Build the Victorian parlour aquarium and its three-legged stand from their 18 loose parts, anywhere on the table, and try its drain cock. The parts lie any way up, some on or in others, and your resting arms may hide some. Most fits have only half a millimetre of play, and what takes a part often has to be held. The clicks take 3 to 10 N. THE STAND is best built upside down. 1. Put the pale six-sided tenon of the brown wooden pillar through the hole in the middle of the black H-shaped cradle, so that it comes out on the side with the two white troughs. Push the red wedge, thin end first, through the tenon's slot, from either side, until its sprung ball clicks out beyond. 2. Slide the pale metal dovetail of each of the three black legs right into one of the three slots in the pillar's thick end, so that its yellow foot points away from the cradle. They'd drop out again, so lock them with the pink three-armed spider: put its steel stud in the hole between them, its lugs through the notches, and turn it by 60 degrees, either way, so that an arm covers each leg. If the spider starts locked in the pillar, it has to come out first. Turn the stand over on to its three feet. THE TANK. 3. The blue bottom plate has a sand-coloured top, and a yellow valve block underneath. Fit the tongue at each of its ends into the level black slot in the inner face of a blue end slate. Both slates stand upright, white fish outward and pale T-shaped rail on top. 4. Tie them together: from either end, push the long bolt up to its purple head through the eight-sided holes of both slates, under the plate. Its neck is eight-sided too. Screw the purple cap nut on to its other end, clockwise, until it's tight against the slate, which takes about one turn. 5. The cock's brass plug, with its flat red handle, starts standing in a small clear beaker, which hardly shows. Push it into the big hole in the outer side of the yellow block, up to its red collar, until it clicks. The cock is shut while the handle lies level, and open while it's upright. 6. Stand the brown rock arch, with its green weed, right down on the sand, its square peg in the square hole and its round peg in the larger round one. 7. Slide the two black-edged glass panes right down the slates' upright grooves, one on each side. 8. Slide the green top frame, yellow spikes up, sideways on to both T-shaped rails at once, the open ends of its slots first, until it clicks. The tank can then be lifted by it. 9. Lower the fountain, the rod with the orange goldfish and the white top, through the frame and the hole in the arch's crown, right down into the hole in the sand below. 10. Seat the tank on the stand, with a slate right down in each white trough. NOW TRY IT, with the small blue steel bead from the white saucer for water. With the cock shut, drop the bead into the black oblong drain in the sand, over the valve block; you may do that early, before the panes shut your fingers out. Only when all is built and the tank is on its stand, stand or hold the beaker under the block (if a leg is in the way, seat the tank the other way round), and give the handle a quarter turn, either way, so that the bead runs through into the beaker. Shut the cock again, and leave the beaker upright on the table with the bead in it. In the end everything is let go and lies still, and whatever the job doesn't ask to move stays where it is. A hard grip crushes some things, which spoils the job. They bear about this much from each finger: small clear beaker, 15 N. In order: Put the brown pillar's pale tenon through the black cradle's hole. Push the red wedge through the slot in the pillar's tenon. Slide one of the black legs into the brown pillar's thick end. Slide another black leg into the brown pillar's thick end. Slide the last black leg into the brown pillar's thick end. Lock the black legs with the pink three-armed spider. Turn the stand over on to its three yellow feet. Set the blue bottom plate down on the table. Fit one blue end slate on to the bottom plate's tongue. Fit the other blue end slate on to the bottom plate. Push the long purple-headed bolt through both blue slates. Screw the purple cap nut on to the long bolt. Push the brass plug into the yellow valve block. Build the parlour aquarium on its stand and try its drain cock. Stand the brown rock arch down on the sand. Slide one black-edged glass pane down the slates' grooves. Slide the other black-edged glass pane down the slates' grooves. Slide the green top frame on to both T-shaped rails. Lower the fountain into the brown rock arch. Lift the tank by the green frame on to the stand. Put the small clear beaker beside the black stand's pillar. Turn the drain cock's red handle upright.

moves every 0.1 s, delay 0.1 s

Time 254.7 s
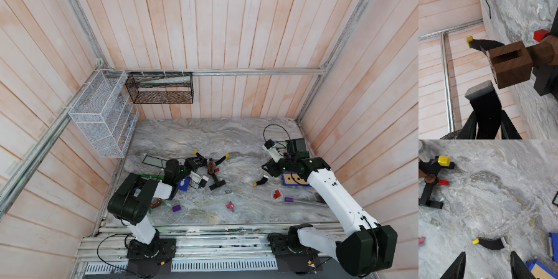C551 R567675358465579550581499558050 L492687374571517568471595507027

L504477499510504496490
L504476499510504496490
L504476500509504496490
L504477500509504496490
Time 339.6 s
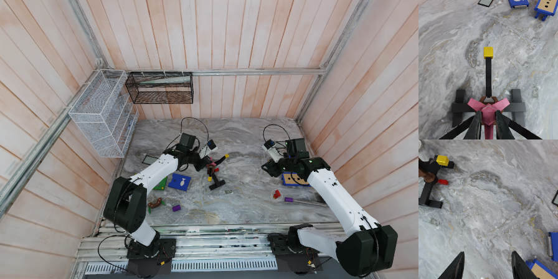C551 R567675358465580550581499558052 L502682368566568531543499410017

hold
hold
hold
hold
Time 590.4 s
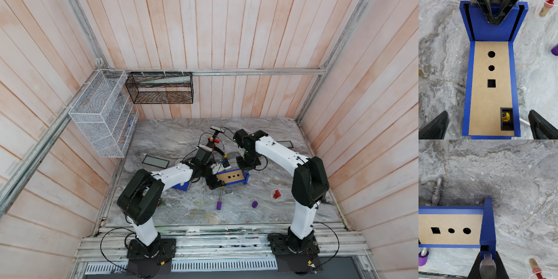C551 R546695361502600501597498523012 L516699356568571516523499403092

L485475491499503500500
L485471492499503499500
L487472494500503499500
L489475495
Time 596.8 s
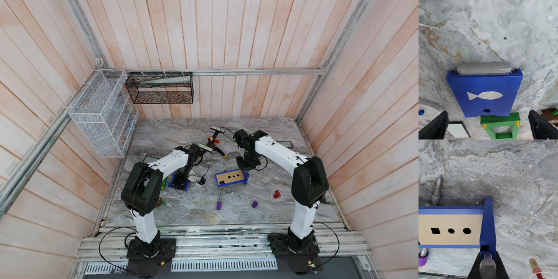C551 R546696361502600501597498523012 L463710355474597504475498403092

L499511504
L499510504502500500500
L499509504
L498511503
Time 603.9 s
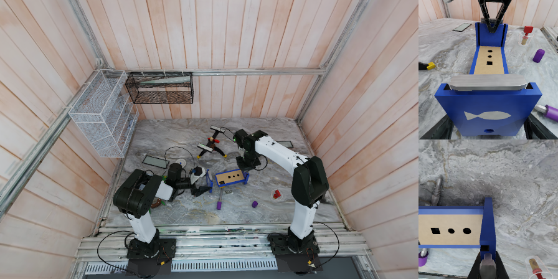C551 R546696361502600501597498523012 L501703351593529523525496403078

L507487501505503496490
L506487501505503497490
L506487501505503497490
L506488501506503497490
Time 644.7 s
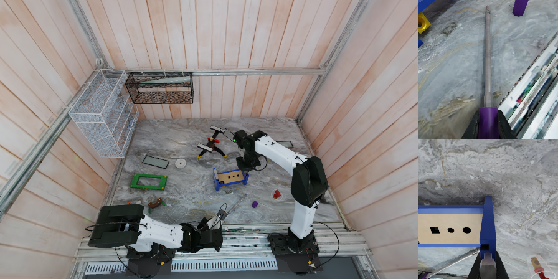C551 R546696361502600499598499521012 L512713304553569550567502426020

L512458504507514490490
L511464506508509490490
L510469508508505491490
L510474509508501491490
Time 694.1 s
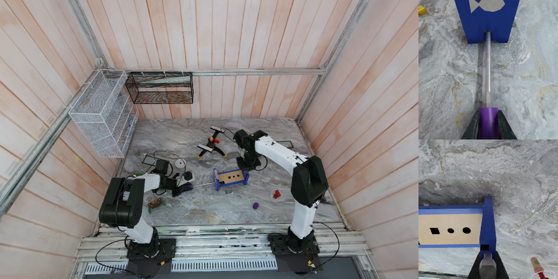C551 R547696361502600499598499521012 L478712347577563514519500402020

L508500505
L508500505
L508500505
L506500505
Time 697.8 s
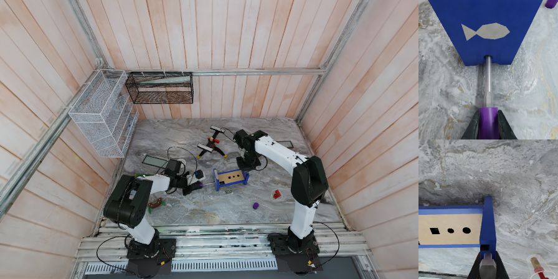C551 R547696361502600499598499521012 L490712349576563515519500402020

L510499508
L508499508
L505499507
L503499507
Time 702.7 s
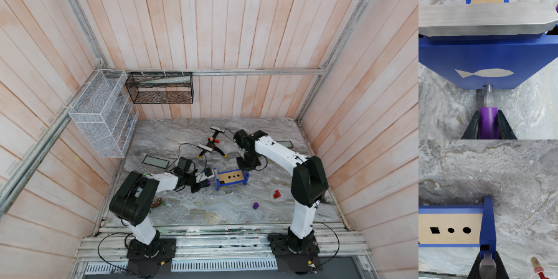C551 R547696361502600499598499521012 L500711352574565516520502402020

L501500502
L501500502
L501500502
L501500502
L501500502
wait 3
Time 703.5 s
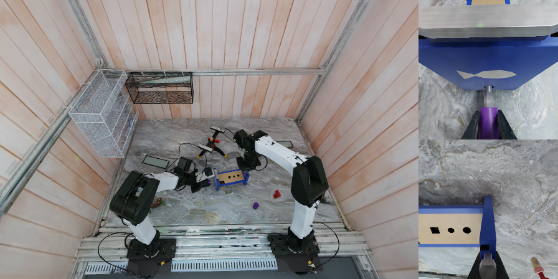C551 R547696361502600499598499521012 L500711352575565516520502402020

hold
L502500500
L504500500
L506501500
L506501500
L504501500
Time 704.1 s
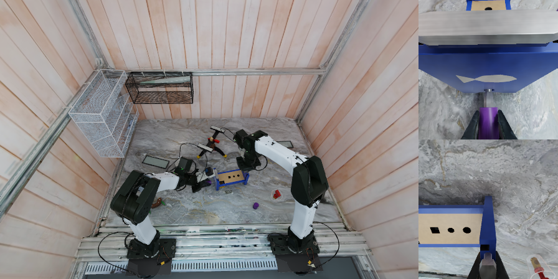C551 R547696361502600499598499521012 L501711352575564516519501402020

hold
hold
hold
L502501501
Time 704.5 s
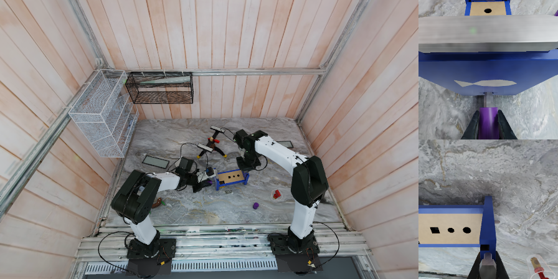C551 R547696361502600499598499521012 L502711352575564516520501402020

L503501501
L504501502
L505501502
L505500502
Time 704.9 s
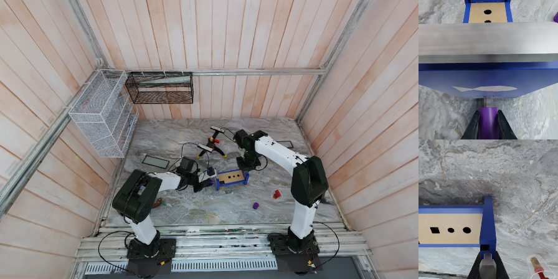C551 R547696361502600499598499521012 L503711353575564516519501402020

L505500502
L504500502
L502500501
hold
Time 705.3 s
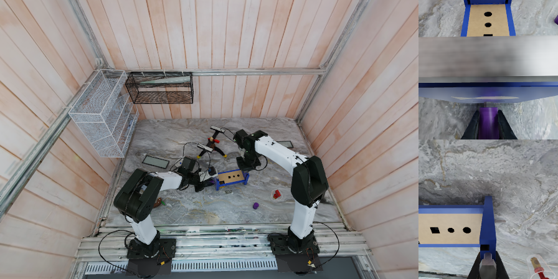C551 R547696361502600499598499521012 L504711353575564515519501402020

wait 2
L503500502
L506501502
L507500503
L505501502
L502501502
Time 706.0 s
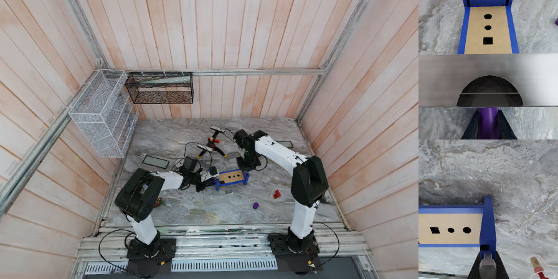C551 R547696361502600499598498521012 L506711353575564515519501402020

L502500502
L502501501
L502501501
L502500502
L502501501
L502500502
L502500502
L502501501
L502500501
L502500502
L502500501
L499501501500500501490
R500501499 L497502501499500503490
L497502501
L497502501
L497503501
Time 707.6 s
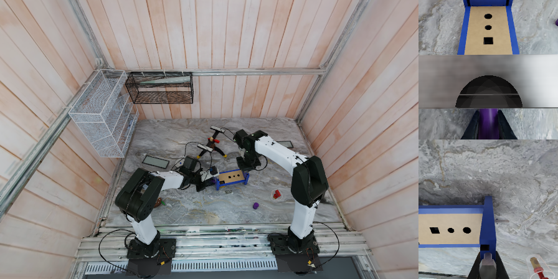C551 R547696361502600499598498521012 L506711353575565515520500402020

L497503501
L497503501
L497503501
L497503501
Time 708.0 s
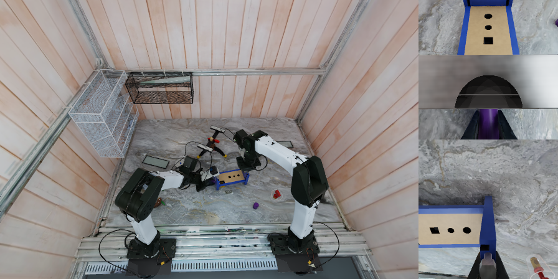C551 R547696361502600499598498521012 L506711354575565515519500402020

L497503501
L497503501
L498503500
L498503500
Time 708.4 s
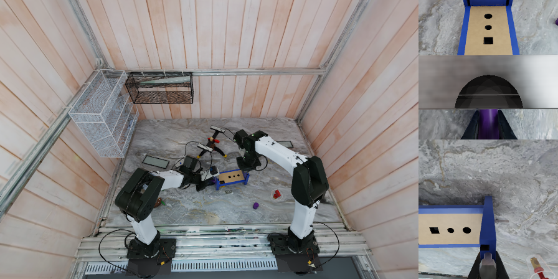C551 R547696361502600499598498521012 L506711354574565515519500402020

L498503500
L498503500
L499502500500500500490
L500501500
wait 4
R500500500500500500540
R500500500500500500540
R501499502501500499538
R504496507503500497510
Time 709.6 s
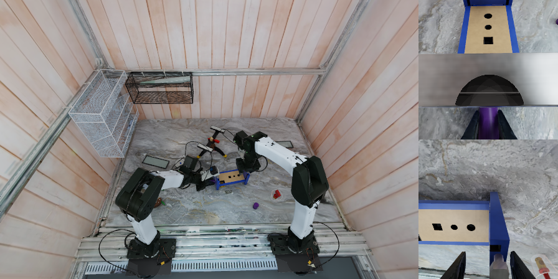C551 R546697359499600495598502521052 L506711354574565515519501402020

R506496509504500496505
R507496510505500495500
R507496510505500495500
R507496510505500495500
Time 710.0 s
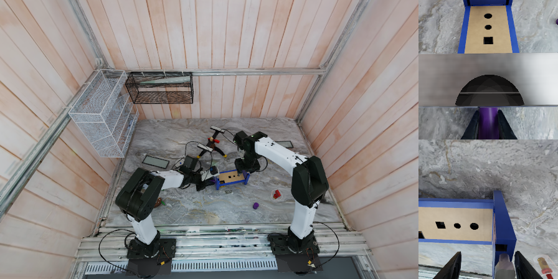C551 R545697358497600495598504521059 L506711354574565515519501402020

R507496510505500495500
R507496510505500495500
R508496510505500495500
R507496510505500495500
R506496509504500496500
R505496509504501496500
R505496508504501497500
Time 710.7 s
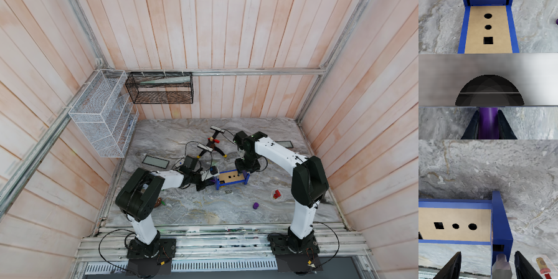C551 R545697359498600495598503521059 L506711354574565515519501402020

R505496508504501497500
R505496508504501497500
R505496508504501497500
R505496508504501497500
R504496508503501497500
R502496507503501498500
R501497505
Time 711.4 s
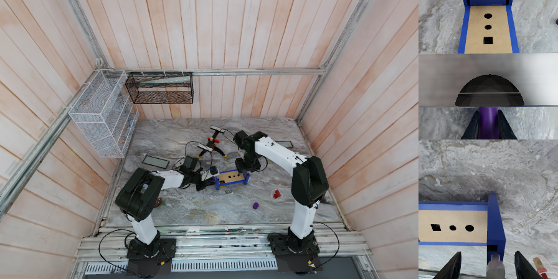C551 R546697360500600498598500522059 L506711354574565515519501402020

R502500501
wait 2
R501495500
R501489500
R501477500
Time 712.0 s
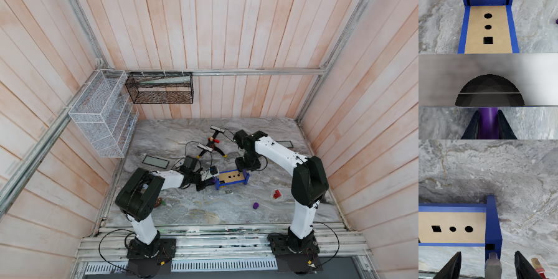C551 R546696361501600499598499522059 L506711354574565515519501402020

R501468500
R505472484499504499500
R511482467498507499500
R512490466497507498500
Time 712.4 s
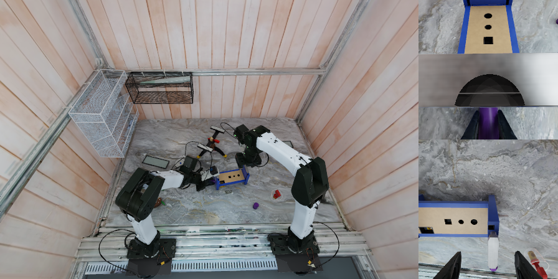C551 R546689359501600499598499520059 L506711354574565515519501402020

R512494463499508499494
R511498464502510500494
R513505458501511500500
R512505458502513501495
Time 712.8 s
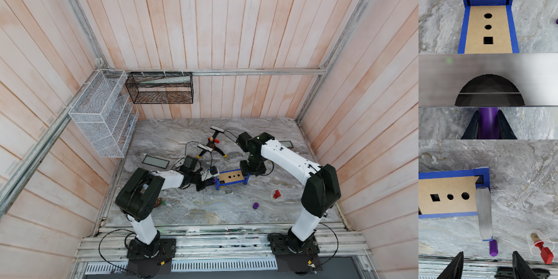C551 R551690346504600495599497513054 L506711354574565515519501402020

R510505462504514502495
R509507463504514501500
R509508466503513501500
R508508472503512501500
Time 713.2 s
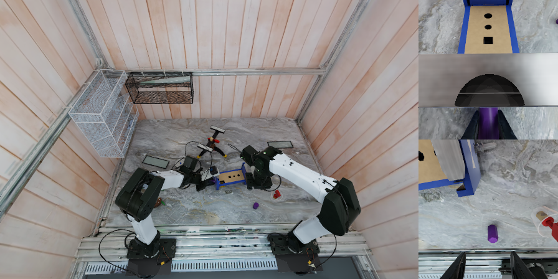C551 R554692332503600497600497503050 L506711354574565515519501402020

R507508477503511501500
R506507481503509501500
R504505485503508501500
R503507491502506501500
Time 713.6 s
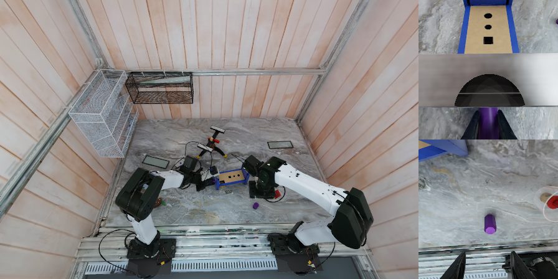C551 R556694325503600498600497495050 L506711354574565515519501402020

R502508496502504501500
R502510498502503500500
R501510499
R501509499
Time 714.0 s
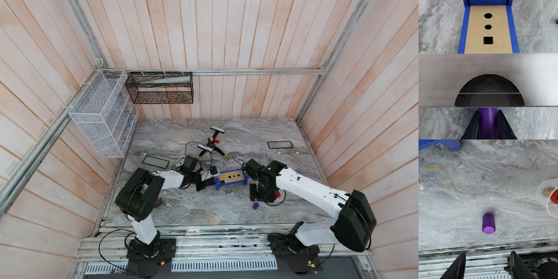C551 R557697324503600498600497492050 L506711354574565515519501402020

R501509499
R502508499
R501505500
R501502500
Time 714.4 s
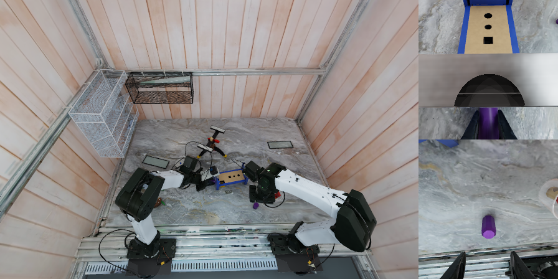C551 R557700324503600498600497492050 L506711354574565515519501402020

hold
R502501499
R502501499
R502501499
R502501499
R502501499
R502501499
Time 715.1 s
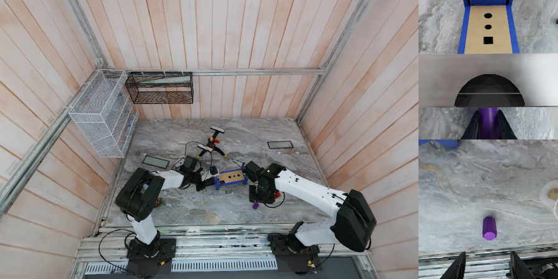C551 R556700324503600499600497491050 L506711354574565515519501402020

hold
hold
hold
hold
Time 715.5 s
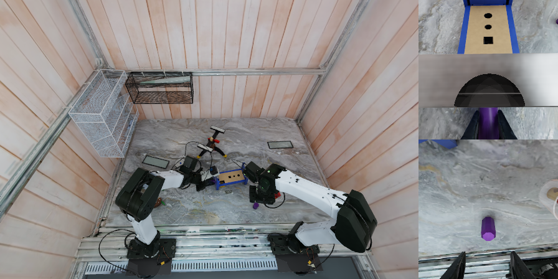C551 R557700324503600499600497491050 L506711354574565515519501402020

R501510498
R501518497499500501500
R501518497
R498517500
R495516502
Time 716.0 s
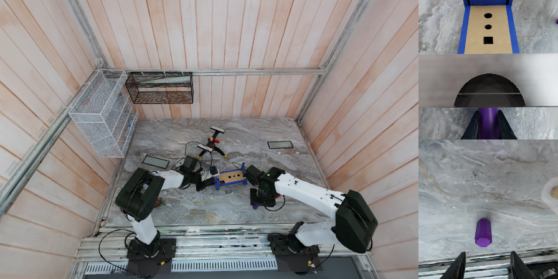C551 R558705322504600499600496491050 L506711354574565515519501402020

R496517501
R497514501
R497513501
R497512501
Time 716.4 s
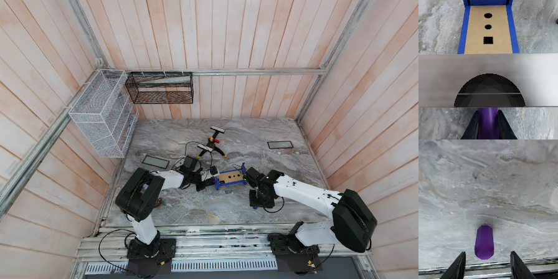C551 R558708322503600500600497491050 L506711354574565515519501402020

R498513500
R498513499
R498513499
R498510499
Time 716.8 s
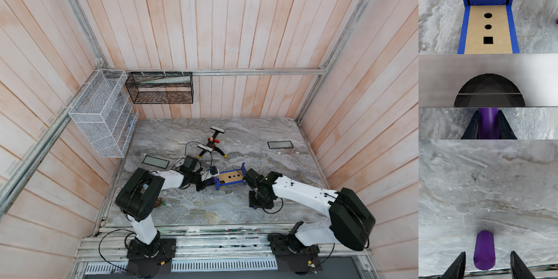C551 R558711322503600500600497491050 L506711354574565515519501402020

R498507500
R498505499
R499504499
R499504498
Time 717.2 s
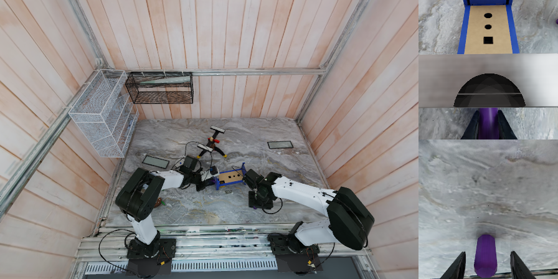C551 R557712323502600501600498491050 L506711354574565515519501402020

R500504498
R500504498
R500504498
R500504498
R500504498
R499504498
R499502498
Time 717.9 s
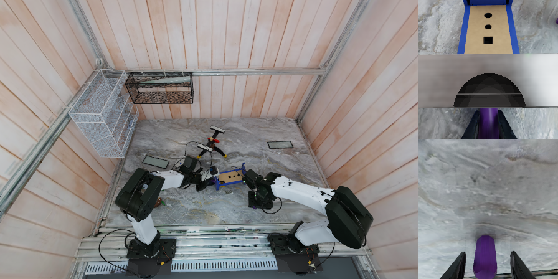C551 R558713322503600499600497491050 L506711354574565515519501402020

R499501499
hold
hold
hold
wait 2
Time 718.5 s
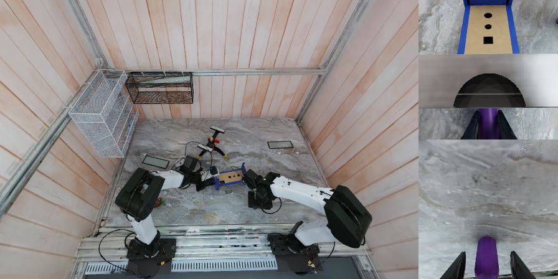C551 R557713323502600499600498491050 L506711354574565515519501402020

R499500499500499500460
R500500499500499500460
R500500499500499500478
R501500499500500500488
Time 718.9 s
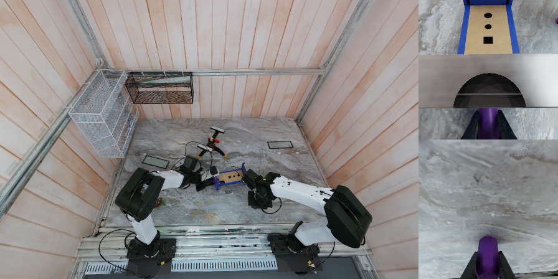C551 R557713323502600499600498491022 L506711354574565515519501402020

R501500499500500500488
R501500500500500500488
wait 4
R501492499
R501483499
R501475499
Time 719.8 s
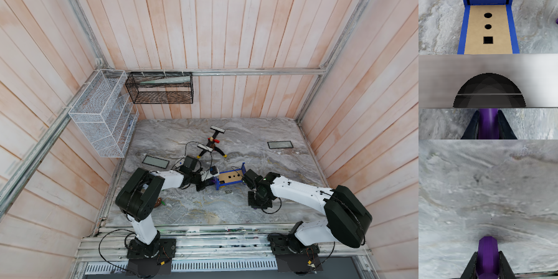C551 R557713322502600499600498491022 L506711354574565515519501402020

R499468501500499501490
R497465504501497503490
R499466503499495503490
R501469502498493504490
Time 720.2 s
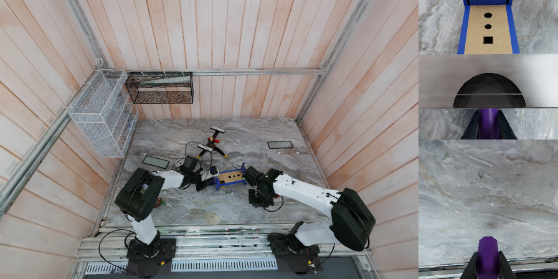C551 R557706322501600498600498492022 L506711354574565515519501402020

R502471503498492505490
R502474503498491506490
R501476503498491507490
R500477504499490507490
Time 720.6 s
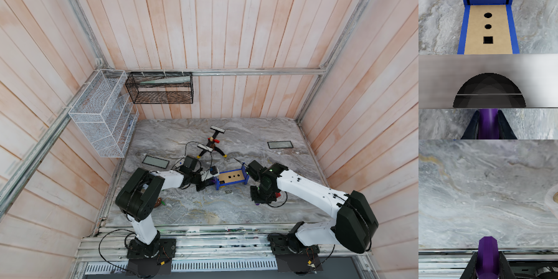C551 R557699324497600494600503500022 L506711354574565515519501402020

R500477504499489508490
R499474506500486511490
R499470507500484513490
R498466508502481516490
